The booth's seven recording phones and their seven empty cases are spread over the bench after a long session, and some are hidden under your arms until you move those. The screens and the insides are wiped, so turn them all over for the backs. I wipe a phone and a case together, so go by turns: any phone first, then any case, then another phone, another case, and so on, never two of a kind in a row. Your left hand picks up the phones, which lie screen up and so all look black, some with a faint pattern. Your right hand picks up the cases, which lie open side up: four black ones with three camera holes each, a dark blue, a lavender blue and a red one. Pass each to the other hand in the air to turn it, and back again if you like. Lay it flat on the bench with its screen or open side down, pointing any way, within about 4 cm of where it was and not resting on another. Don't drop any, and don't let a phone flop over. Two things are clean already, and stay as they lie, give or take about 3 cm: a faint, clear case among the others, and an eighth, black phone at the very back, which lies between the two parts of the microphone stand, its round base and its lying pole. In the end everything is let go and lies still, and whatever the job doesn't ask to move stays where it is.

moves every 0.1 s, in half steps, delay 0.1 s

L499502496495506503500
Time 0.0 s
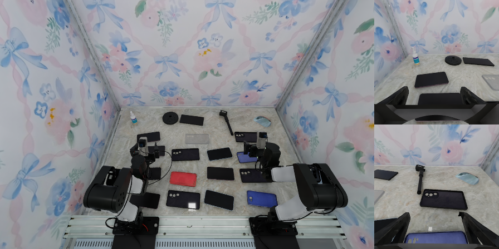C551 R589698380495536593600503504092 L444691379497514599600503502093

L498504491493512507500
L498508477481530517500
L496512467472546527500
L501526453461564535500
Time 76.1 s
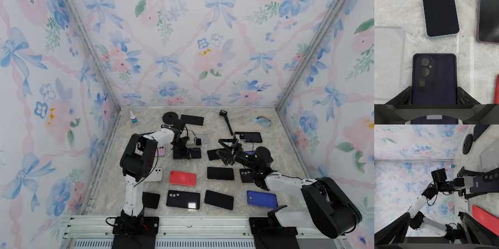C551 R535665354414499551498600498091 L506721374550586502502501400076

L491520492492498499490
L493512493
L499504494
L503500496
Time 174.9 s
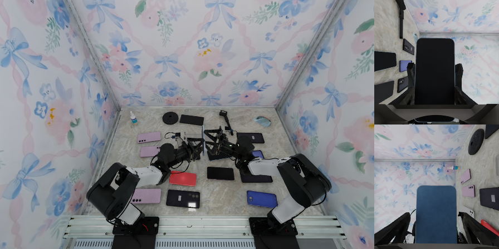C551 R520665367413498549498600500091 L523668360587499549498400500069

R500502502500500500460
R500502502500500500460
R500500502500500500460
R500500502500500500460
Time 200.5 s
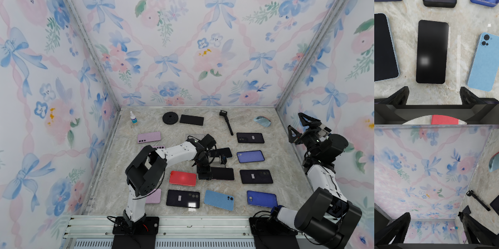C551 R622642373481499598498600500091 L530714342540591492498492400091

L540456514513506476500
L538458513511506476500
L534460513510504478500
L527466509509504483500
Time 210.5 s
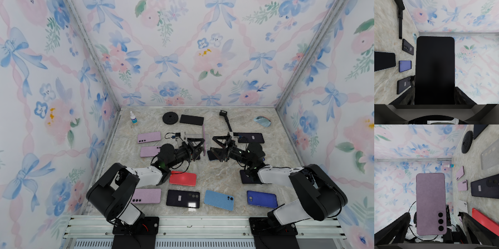C551 R528668360413501549500600497091 L524668360587498550498400499068

R482478529509510504500
R494478519509508504500
R500478512507506503500
R500478510507506503500
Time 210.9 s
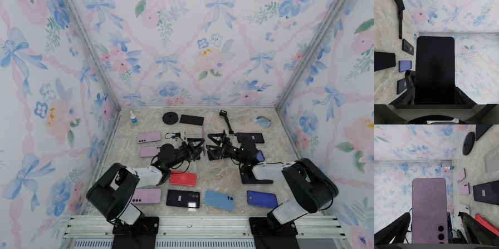C551 R524668363414501551500600497091 L524668360587498550498400499068

R500478508507504503500
R499478508507504503500
R490480512507502503500
R481484517506502503500
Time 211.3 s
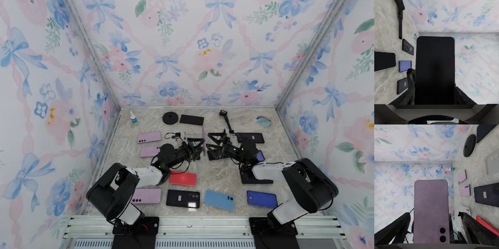C551 R524666364415500553499600499091 L524668360587498550498400499068

R476492518
R476502518
R488504512
R495504507
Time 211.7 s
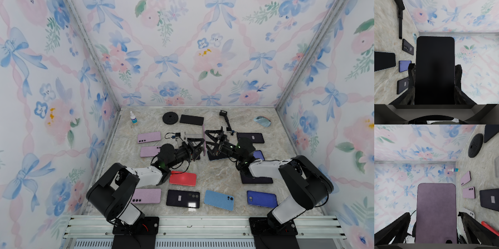C551 R521664367415497553498600501091 L524668360587498550498400499068

R499504504
R500504502
R500504502
R500506502
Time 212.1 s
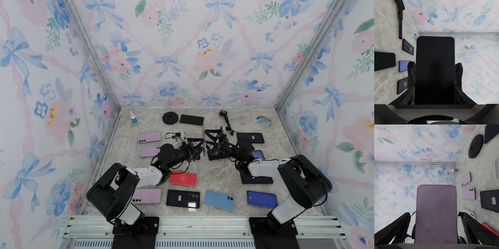C551 R520665367415497553498600501091 L524668360587498550498400499068

R500504500
hold
hold
hold
R500502500500500498460
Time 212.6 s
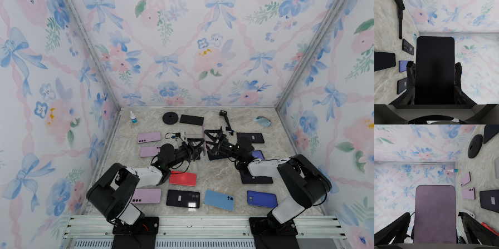C551 R520665367415498553498600501091 L524668360587498550498400500068

R500502500500500498460
R500502500500500498460
R500502500498500498460
R500502500498500500460
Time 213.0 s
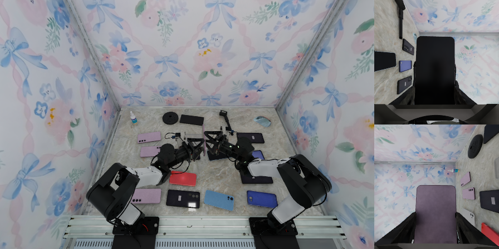C551 R520665368415498553498600501068 L524668360587498550498400500068

R500502500500500498460
L500500500500500500525
L500500500500500500525
L492500500500500500522
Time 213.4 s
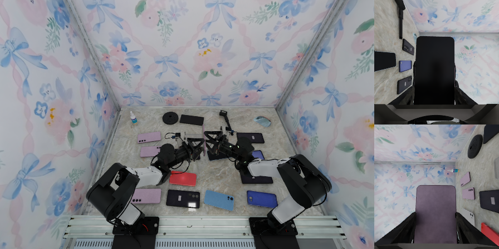C551 R520666368415499553499600500068 L523668360587498550498400499080

R500488500 L486504501
R503488496508494500490 L456504498
R505492493513490496490 L429504499
R512506482524478482490 L417500497
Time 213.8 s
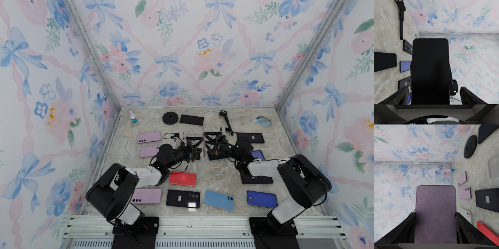C551 R520667367415501552502600500068 L518668361586498551498400500091

R517520475534468470490 L427496490
R525536466543458457490 L458500484498508500500
R523542455550448450490 L481504484496510501500
R522540447553442447490 L497506485496510501500
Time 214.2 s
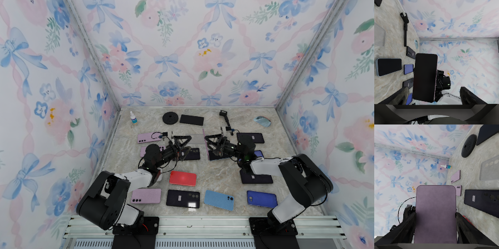C551 R523673365410510542517598514068 L508667361585496553497400498091

R521536443557438446490 L498506489494506501500
R524536439557436446490 L497506493494504501500
R526546438555436445490 L497506493494502501500
R531558435550438442490 L497506495494502501500
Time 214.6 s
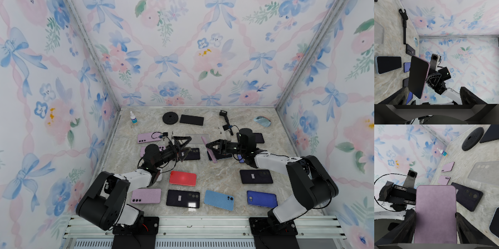C551 R526679360407528523536582546068 L509667360586496550497400498091

R536564429548438442490 L497506495494502501500
R540566428544438441490 L496508497494502501500
R542568431544440441490 L498510498494500501500
R543572433542442439490 L500508498
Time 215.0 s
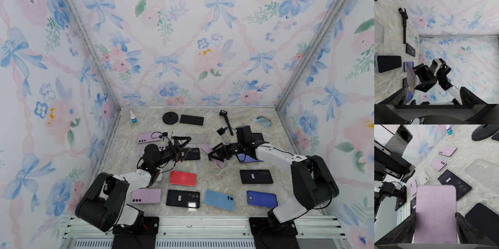C551 R530687354414550509539553575068 L508667360587497550497400498091

R543574435540444438490 L500504500
R540572436540444438490
R541566443540446440490
R539564454536454450490
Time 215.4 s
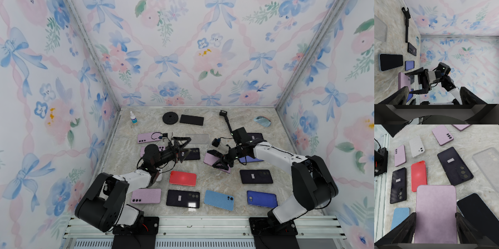C551 R535697347432573503527521594068 L508668359587498550498400501091

R536566460531462457490
R531576465516476470490
R523580474508486481490
R513566484501494492490
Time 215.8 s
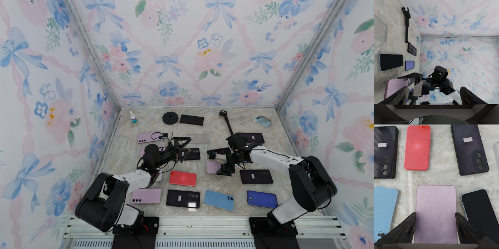C551 R539707342448585505511501599068 L508668359587498550498400501091

R506558489
R503544486
R503532484494500501490
R504528480492500500490
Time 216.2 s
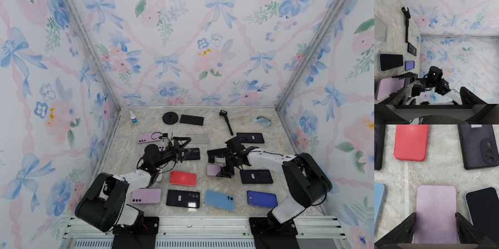C551 R540714343450586507509497600068 L508668359587498550498400501091

R504528476490500500490
R505526474488500500490
R507524473488500500490
R507522473488500500490
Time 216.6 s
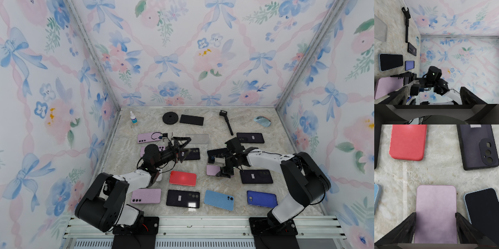C551 R539715344449586508509495599068 L508668359587498550498400501091

R507520473486502499490
R508520471486502499490
R505516474488502500490
R502510480490500500490
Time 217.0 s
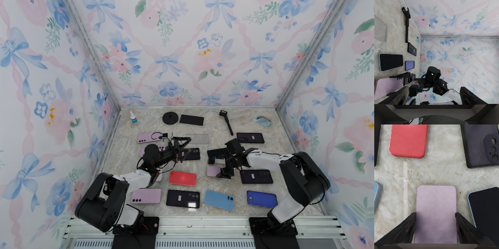C551 R540717343450586507509497600068 L508668359587498550498400501091

R498504487491500502490
R498500491494500501490
R499500494
hold
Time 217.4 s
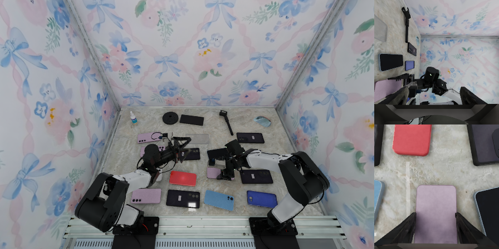C551 R540718341449586504509500600068 L508668359587498550498400501091

hold
hold
hold
hold
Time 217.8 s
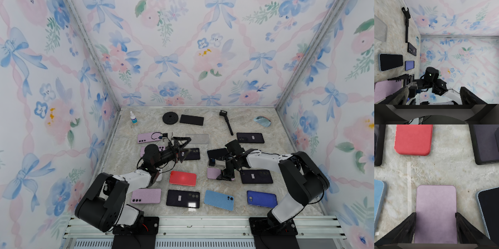C551 R540718340449586503509501600068 L508668359587498550498400501091

R499498504
R499498504
R499498504
R499498504
R499498504
R499498506
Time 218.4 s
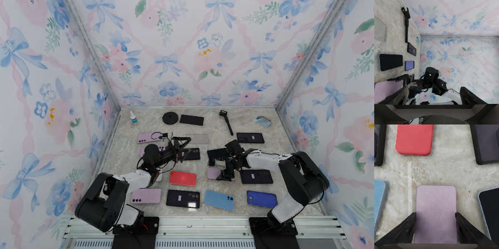C551 R540718340450586503509502600068 L508668359587498550497400500091

R501498506
R501498506
hold
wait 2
R500498502502502502524
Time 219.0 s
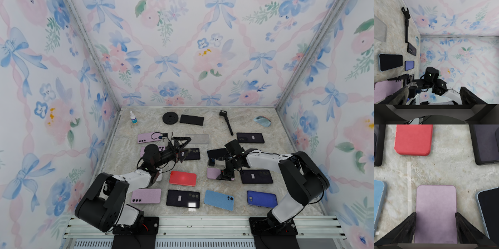C551 R540718340450586503509501600068 L508668360587498550497400500091

R500498502502502502524
R500490502502500502522
R500482500
R503450496500500500500
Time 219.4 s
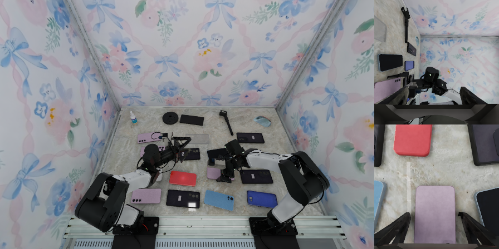C551 R540717341450586504509501600091 L508668360587498550497400500091

R506418491498500498500
R533412467497502483500
R561424444493504470500
R608468400486506444500
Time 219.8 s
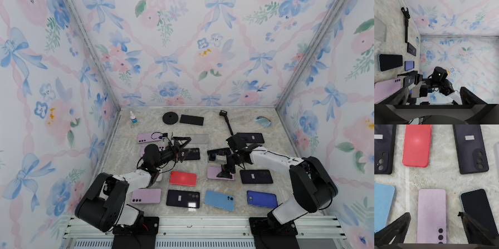C551 R540705342450586507509497600091 L508668360587498550497400500091

R640500372480508425500
R664516356478510410500
R680526347478512402500
R678526356479514406500
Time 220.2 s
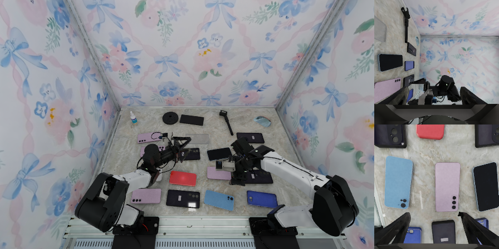C551 R555700328477597506511496599091 L508668360587498550497400500091

R667518371482514413500
R632512405486512432500
R596506433489508449500
R565504457492506466500
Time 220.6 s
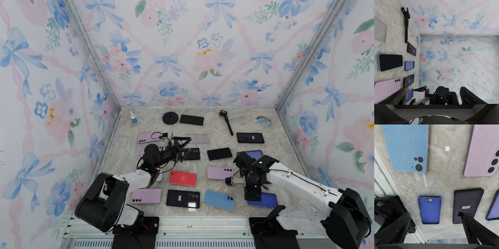C551 R573702312511599500514498599091 L508668360587498550497400500091

R546504470494504477500
R535506474495504485500
R531506475494502487500
R529506475494502489500
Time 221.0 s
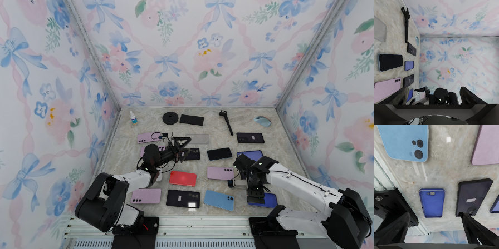C551 R576702311518598500516498599091 L508668360587498550497400500091

R527506477494500489500
R522504480494500491500
R514502488495500493500
R507500495
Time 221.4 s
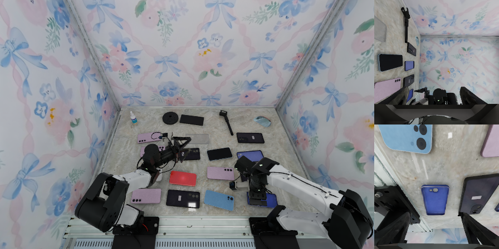C551 R579702308522598497516499599091 L508668360587498550497400500091

R503500496
hold
hold
hold
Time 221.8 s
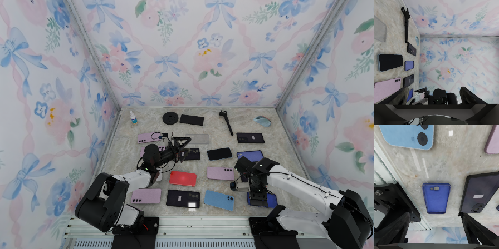C551 R579702308523597497516500599091 L508668360587498550497400500091

hold
R502516500
R504532501
R508554501
R506566509
R501554514505500505500
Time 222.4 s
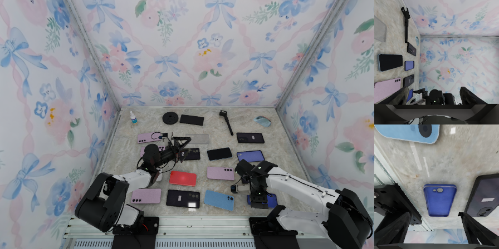C551 R581708305525597494516502599091 L508668360587498550497400500091

R494532519507498505500
R487512524509498508500
R490506521507498505500
R495504513
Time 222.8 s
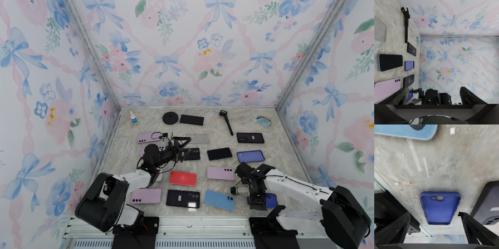C551 R582713306524597496517500599091 L508668360587498550497400500091

R498504512
R498504510
R499502508
R499510504
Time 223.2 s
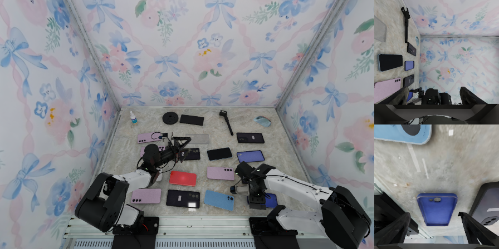C551 R581713307523597497517499599091 L508668360587498550497400500091

R500520502
R500528500
R498532502
R497522506
